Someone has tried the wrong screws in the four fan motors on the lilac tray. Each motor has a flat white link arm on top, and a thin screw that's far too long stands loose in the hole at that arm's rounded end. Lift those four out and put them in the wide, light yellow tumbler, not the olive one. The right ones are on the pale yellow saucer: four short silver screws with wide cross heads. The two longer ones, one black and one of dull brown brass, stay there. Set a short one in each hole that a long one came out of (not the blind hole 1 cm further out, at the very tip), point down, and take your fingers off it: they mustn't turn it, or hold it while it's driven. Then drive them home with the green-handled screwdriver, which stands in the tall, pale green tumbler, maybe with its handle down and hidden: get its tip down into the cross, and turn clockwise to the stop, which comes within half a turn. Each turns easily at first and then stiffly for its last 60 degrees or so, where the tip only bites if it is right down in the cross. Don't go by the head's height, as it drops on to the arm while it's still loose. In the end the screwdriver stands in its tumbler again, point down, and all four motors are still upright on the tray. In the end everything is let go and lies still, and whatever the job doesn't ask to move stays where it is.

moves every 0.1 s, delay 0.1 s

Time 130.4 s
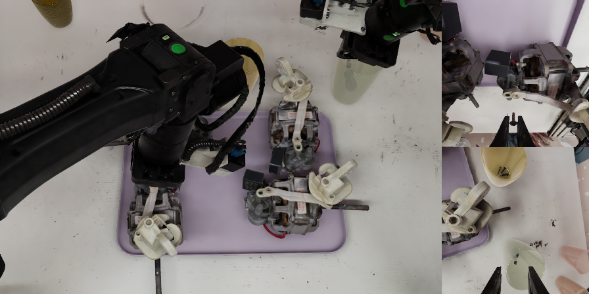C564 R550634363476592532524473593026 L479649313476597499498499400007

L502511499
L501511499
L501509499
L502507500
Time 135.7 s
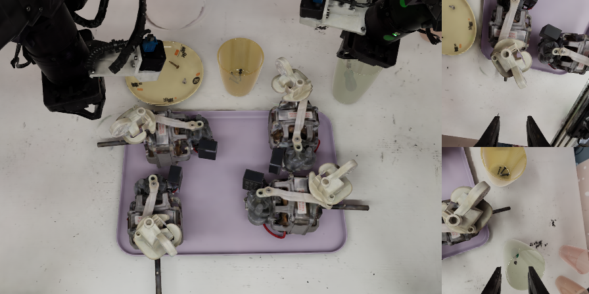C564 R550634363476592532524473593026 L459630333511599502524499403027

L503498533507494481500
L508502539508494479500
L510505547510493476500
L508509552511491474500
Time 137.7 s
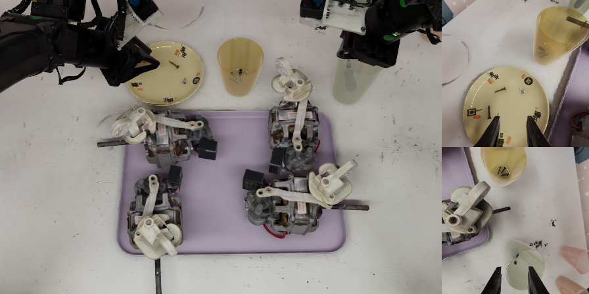C564 R550634363476592532524473593026 L475659374565567536549499413027

L520511512506500494500
L519507512507500494500
L517507510506500494500
L514507508505500495500
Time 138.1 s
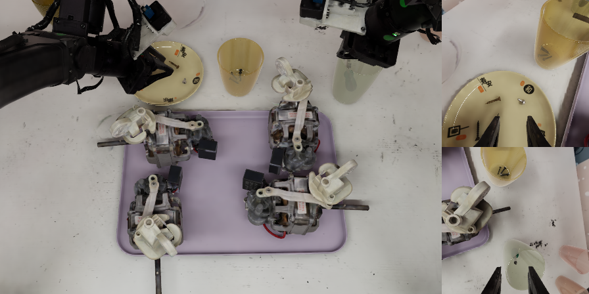C564 R550634363476592532524473593026 L480665376567565537550498413027

L512505507505500496500
L511504506505500496500
L511503505504501496500
L510504505504501497500
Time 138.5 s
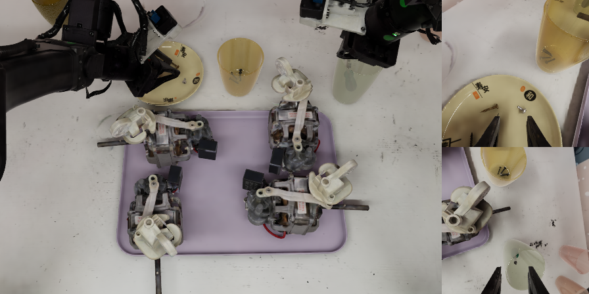C564 R550634363476592532524473593026 L483668377568563538550498413027

L510505504504501497500
L509502504504501497500
L508498504504500497500
L506497503504500497500
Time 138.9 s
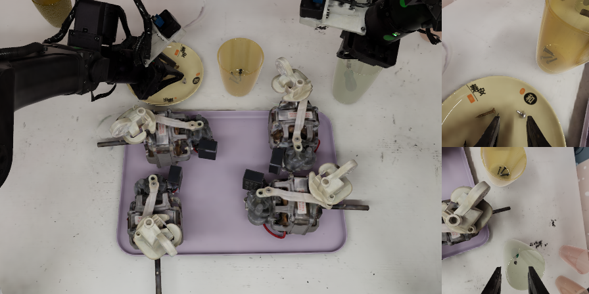C564 R550634363476592532524473593026 L484671377568562538550498413027

L505497503503500497500
L505498502503501498500
L505497502503501498500
L504498502503501498500
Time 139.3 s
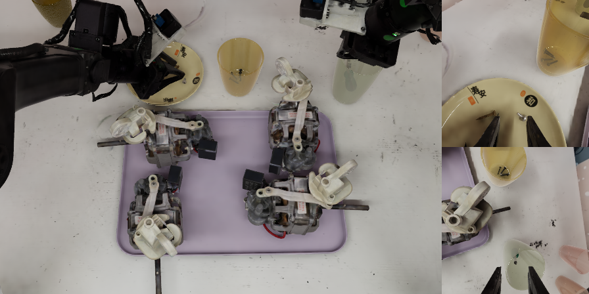C564 R550634363476592532524473593026 L485670377569561539550499414027

L503499501
hold
hold
hold
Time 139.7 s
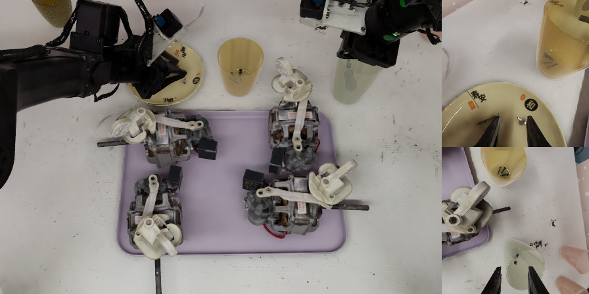C564 R550634363476592532524473593026 L485670378570559540550500413027

hold
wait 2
L500503497
L501506495
L501508495
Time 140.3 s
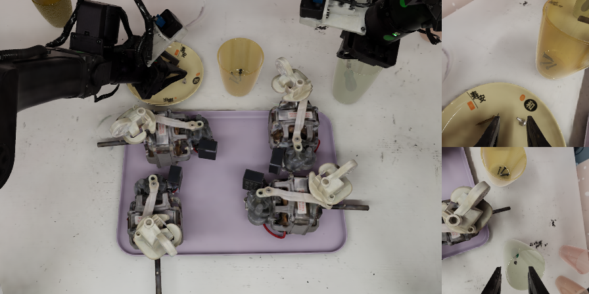C564 R550634363476592532524473593026 L485671377570559540549500413027

L502506497
L502505501
L501506502
L500506502
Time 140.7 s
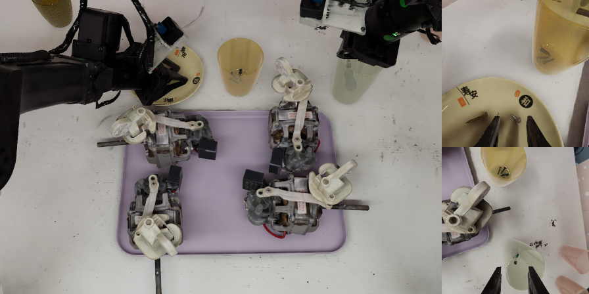C564 R550634363476592532524473593026 L486673376570559539549499413027

L500506501
L500505501
L500504501
L500503501
